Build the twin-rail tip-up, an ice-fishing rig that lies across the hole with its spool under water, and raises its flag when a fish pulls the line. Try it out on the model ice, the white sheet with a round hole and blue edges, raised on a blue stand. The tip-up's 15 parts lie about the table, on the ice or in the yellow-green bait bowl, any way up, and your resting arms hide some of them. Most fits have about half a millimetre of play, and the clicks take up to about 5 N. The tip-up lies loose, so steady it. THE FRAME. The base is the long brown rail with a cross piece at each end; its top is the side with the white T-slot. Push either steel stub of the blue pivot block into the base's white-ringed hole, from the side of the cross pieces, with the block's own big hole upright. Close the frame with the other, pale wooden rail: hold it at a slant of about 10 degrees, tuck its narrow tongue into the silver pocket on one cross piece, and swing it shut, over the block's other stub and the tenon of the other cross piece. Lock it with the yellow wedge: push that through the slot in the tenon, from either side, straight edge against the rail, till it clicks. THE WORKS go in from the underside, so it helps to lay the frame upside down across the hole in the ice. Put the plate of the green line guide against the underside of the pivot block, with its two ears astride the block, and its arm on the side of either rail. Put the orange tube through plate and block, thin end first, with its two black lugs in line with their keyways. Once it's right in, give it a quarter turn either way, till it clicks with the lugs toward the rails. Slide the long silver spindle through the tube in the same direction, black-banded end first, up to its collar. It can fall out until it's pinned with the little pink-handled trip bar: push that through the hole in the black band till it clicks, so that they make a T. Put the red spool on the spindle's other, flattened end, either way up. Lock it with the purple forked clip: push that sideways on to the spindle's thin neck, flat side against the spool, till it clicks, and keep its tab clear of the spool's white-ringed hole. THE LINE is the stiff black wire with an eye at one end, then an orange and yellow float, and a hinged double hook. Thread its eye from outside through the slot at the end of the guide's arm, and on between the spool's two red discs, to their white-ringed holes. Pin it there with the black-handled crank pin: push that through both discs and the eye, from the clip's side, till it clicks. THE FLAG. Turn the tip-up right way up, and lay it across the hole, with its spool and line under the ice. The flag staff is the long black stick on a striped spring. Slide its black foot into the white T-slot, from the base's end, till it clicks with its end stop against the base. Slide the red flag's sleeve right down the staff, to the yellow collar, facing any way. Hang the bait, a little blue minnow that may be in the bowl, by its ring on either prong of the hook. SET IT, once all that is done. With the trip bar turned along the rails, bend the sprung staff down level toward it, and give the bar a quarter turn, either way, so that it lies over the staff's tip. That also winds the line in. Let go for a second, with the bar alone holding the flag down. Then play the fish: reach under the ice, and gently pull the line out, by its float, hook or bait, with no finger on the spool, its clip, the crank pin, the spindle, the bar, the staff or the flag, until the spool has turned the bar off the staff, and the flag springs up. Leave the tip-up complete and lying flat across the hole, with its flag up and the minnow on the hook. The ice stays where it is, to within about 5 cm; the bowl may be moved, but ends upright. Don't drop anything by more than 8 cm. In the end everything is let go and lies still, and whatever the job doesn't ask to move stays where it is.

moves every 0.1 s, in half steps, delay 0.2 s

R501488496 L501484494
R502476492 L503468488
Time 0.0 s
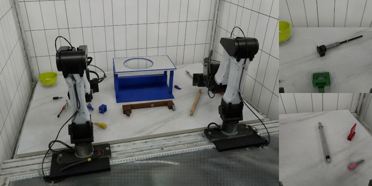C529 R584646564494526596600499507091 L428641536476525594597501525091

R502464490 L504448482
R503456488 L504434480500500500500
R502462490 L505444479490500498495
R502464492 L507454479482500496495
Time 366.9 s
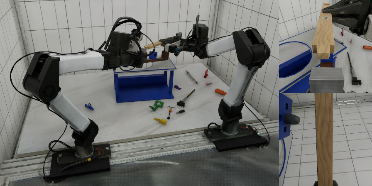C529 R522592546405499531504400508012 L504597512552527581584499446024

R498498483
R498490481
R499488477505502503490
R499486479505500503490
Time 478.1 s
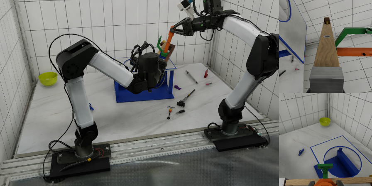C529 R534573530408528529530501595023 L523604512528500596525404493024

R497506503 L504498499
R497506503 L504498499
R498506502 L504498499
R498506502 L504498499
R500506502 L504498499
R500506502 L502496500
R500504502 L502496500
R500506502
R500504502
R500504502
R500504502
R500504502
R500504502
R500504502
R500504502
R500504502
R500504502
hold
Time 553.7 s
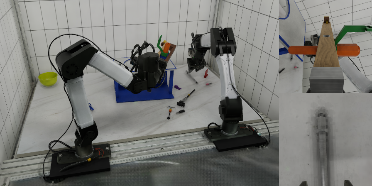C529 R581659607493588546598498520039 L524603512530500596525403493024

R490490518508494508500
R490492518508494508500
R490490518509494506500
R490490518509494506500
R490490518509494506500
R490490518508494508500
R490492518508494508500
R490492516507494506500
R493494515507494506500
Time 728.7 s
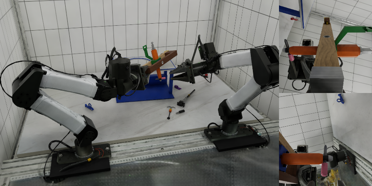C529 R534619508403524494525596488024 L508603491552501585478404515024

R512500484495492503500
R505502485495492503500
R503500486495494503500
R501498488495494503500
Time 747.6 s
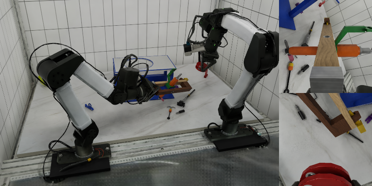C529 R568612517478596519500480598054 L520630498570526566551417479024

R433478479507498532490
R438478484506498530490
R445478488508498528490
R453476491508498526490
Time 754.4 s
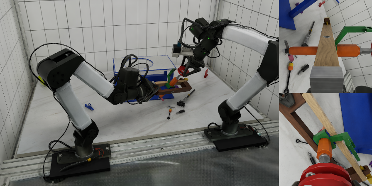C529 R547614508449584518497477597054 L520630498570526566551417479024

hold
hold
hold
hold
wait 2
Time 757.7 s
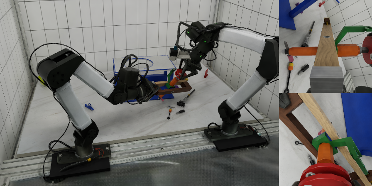C529 R545618509451585517498479598054 L520630499570526566551417479024

R489512502
R489512502 L504496499
R491508502 L504494499
R494506501 L506492499
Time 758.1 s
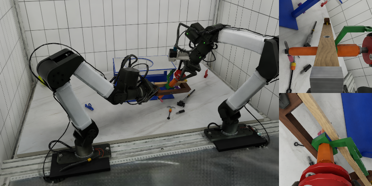C529 R544620510450585517497479598054 L519632499569528567553417480024

R494504501 L506490499501504494490
R496504499 L507490497501504494490
R496504499 L509490498501504494490
R497504497 L509490496501504494490
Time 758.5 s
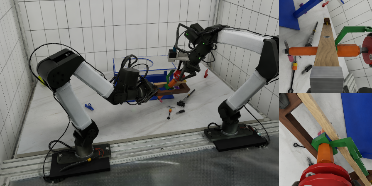C529 R544620510450585517497479598054 L518632499569528567553417481024

R497504497 L509490496501504494490
R497504497 L509490496501504494490
R498504498 L509490498501504494490
R498502498 L509488498501504494490
L509490498501504494490
L509490496501504494490
L509490496501504494490
L509490498501504494490
L509490498501504494490
L509488498503504495490
L507490497
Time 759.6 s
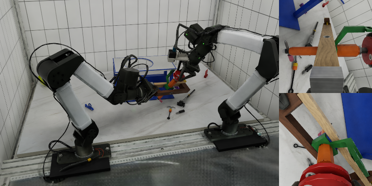C529 R543621510450585517497479598054 L519632499569528567553417481024

L504494499
hold
hold
hold
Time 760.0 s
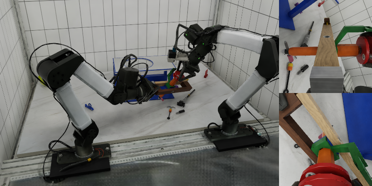C529 R543621510449585516497480598054 L519630499571526566550416479024

R500498500493512503490
R500498500485524505490
R500498500480534508490
R502498500475540509490
R500498500474542508490
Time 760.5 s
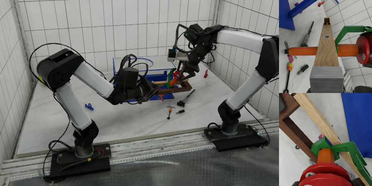C529 R543621510449585516505485599054 L519630499571526566550416479024

R500498500473544510490
R500498500473544510490
R500498500473544510490
R500498500473544510490
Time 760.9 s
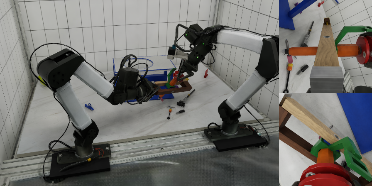C529 R543621510449585516525497597054 L520630499571525566550416478024

R500498500475544511490
R500498500475544511490
R500496502475544513490
R502496502475546513490
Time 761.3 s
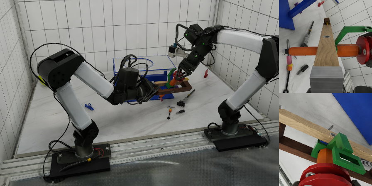C529 R543621509449585515545511589054 L520630499571526566550416479024

R500494502475544513490
R500494500475544513490
R500494500477544511490
R500494502477544511490
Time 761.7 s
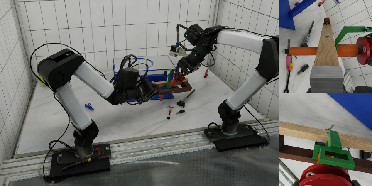C529 R543621509449584515559522577054 L520631499571526566550416479024

R500494502477546511490
R501494504477546511490
R501494504477546511490
R501494504479546512490
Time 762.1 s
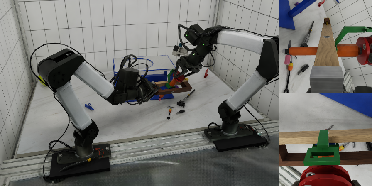C529 R543621509448584515573534559054 L520631499571526566550416479024

R501494504479546512490
R501494504479546512490
R501494504479544512490
R501494504479544510490
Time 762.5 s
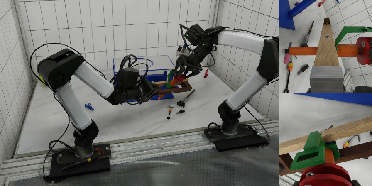C529 R543621509447583516582545534054 L520630499571526566550416479024

R501494504479544510490
R501496504479544510490
R501496504479546510490
R501496504488534508490
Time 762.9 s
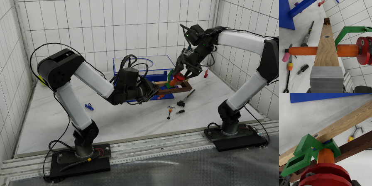C529 R543621509447583516585551513054 L520630499571526566550416479024

R501496504495522503490
R503496505502512500490
R503496507504506499490
R503496507506504499490
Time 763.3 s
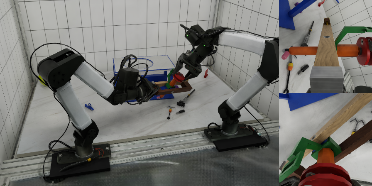C529 R543621509447583517584555494054 L520631499571526566550416479024

R503494507506502499490
R503496507506502499490
R503496507506502499490
R503494507506502499490
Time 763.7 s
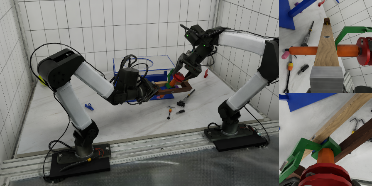C529 R543621509447583517583555493054 L520631499571526566550416479024

R503494507506502499490
R503496507506502499490
R503496507506502499490
R503496507506500499490
R503494507506500499490
R503496507506500499490
R503496507506500499490
R503496505506500499490
R503496505506500499490
R503496507506500499490
R503496507506500499490
R503496507506500499490
R503494505506500499490
R503496505506500499490
R503496505506500499490
R503496507506500499490
R503496507506500499516
R503496505506500499516
R503496505506500499515
R503496505506500499500
R503494507506500499500
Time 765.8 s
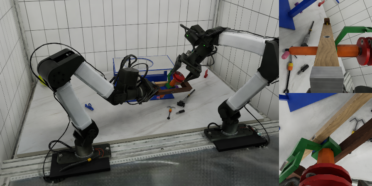C529 R543621509447583517583555493069 L520631499571526566550416479024

R503494507506500499500
R503494507506500499500
R503494505506500499500
R510486500504500499500
R517476496500500500500
R522468493
R525460491
R523456487
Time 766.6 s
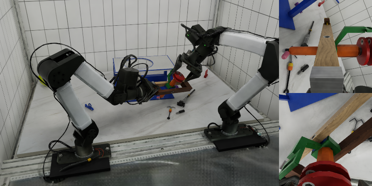C529 R544620509447583518583555493069 L520631499571526566550416479024

R526456483
R520470484
R513482487
R507490487
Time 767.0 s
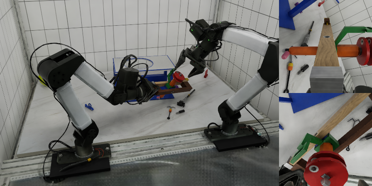C529 R547614509446582519583555493069 L520631499571526566550416479024

R504492491
R503490495
R503488495
R503488495
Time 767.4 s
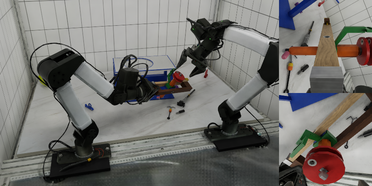C529 R548614508447583518583555493069 L520631499571526566550416479024

R503488497
R501488496
R501488496
R501488496
R501488496
R501488496
R501490496
R501494496
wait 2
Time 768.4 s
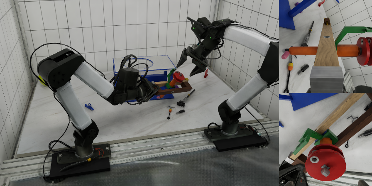C529 R548613507447583518583555494069 L520631499571526566550416479024

hold
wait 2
R514482501498502500500 L490498498
R527466500498504500500 L479498495
R540468515491512496500 L467500493
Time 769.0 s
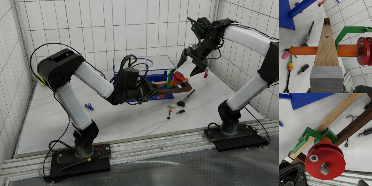C529 R548612507447583517583555494069 L519630498571526566550416479024

R544486522482516490500 L457508490
R544520541469520485496 L456524488497500505490
R540538552463520483500 L460540485492502508490
R527540537470514487500 L472544486492502510490
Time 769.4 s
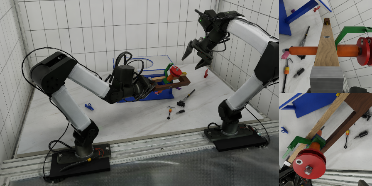C529 R554605511448583521582555486068 L515625499571521567547415476024

R519538541476514490500 L485542486492504510490
R519530545479516493500 L492538488492502508490
R517532559479518493500 L494534490494502507490
R515542571479520493492 L492532492494500507490
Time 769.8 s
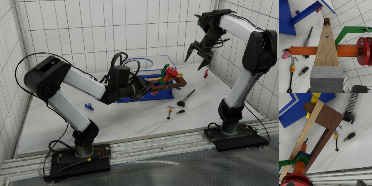C529 R559611521456589513583545468065 L512626498571523567548415477024

R512544572481520494492 L494530492495500505490
R510540576483520494500 L494530492495500505490
R508542584485520495500 L493528494497500505490
R506546583487520495500 L493528494497500505490
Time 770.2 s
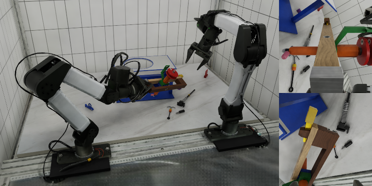C529 R561617532460592507581538456058 L512627498571523567549416478024

R505550579487520493500 L494528492497502505490
R503554579487520493493 L494528492497502505490
R501558578488518491493 L494528492495500505490
R501562576486518491500 L493528494495500505490
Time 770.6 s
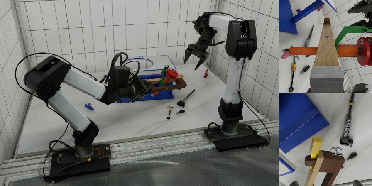C529 R561623544462592503578534448055 L512627498571523567549416478024

R500566574486516491500 L491528494495500505490
R500570572486516491500 L493528494495500505490
R499570567486516491500 L493526494495500505490
R498574565486516491500 L493526494
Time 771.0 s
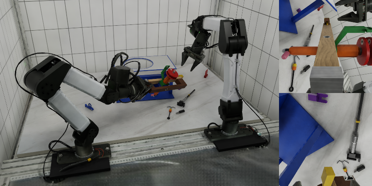C529 R559632556464593500576529442052 L512627497571524566549416478024

R496576563486516491500 L493526494
R496572554486514491500 L493524494
R496568544486512491500 L493524494
R496560534488510491500 L493522494
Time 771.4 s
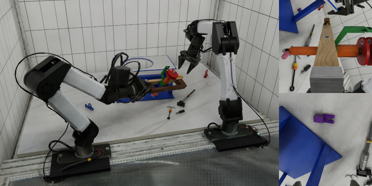C529 R557640566466594498574525438052 L512627497571524566549416478024

R499554524488510491500 L493522494
R500550516488510491500 L493520494
R501548513490508492500 L493520496
R503546507490508492500 L495520497
